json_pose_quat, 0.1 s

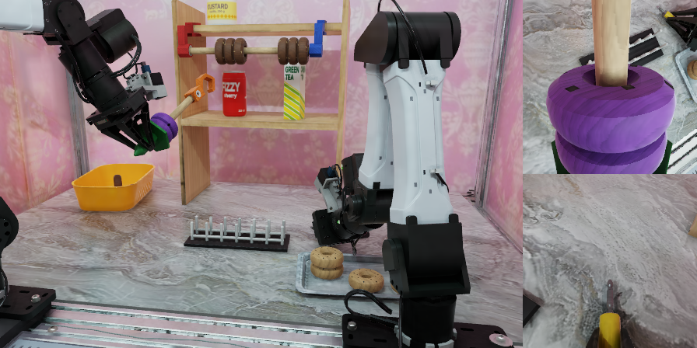R 347 -175 15, 75 42 -52, 50 -87 1, 14. L 219 140 212, 30 -43 -85, -42 -86 28, 20. Camera -508 -185 358, 96 15 -25, 16 -99 0
{"right": {"position": [0.347, -0.175, 0.015], "rotation": [0.121, -0.841, -0.227, -0.477], "gripper": 0.014}, "left": {"position": [0.219, 0.140, 0.212], "rotation": [0.188, 0.944, -0.184, 0.197], "gripper": 0.020}}

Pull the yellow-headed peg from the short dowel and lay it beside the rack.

{"right": {"rotation": [0.120, -0.840, -0.227, -0.477], "gripper": 0.036}, "left": {"position": [0.219, 0.139, 0.212], "rotation": [0.189, 0.944, -0.184, 0.198], "gripper": 0.008}}
